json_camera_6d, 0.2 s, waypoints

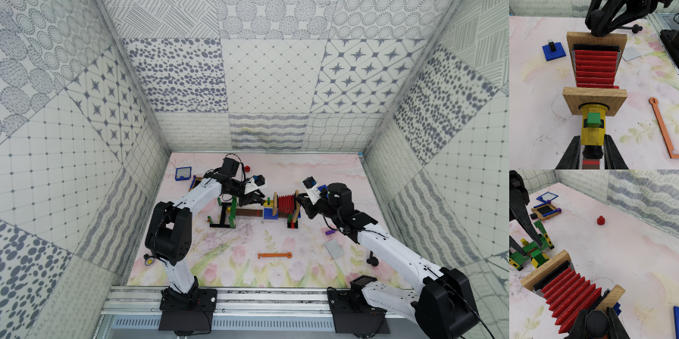R 181 112 816, -58 -19 80, 75 -52 42, 17. L 29 119 846, 85 36 39, -2 76 -65, 22. Camera 906, 0 -62 -78
{"right": {"position": [0.181, 0.112, 0.816], "rotation": [-0.336, -0.833, -0.440, 0.746, -0.520, 0.416], "gripper": 0.017}, "left": {"position": [0.029, 0.119, 0.846], "rotation": [0.531, -0.538, -0.655, -0.023, 0.763, -0.646], "gripper": 0.022}}

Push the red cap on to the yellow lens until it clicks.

{"right": {"position": [0.181, 0.112, 0.816], "rotation": [-0.336, -0.833, -0.440, 0.746, -0.520, 0.416], "gripper": 0.000}, "left": {"position": [0.011, 0.056, 0.878], "rotation": [0.605, -0.612, -0.510, 0.233, 0.748, -0.621], "gripper": 0.025}}
